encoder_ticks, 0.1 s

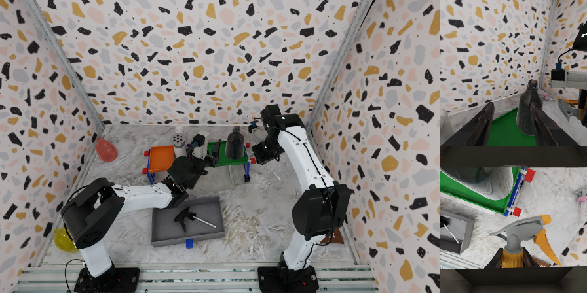R joints 10 101 102 -78 -4 -18, 361 -231 215, 22 10 -97, 47 -88 1, 31. L joints -47 105 57 58 -20 3, 397 -46 287, 88 -45 16, -46 -89 1, 54. Camera -128 -58 873, 64 -2 -77, -1 -100 1
2159,3196,3208,1159,2007,1846,31,1511,3247,2702,2703,1818,2077,54

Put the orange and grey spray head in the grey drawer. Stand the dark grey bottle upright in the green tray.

2203,3137,3169,1136,1996,1831,0,1546,3177,2642,2647,1832,2052,54
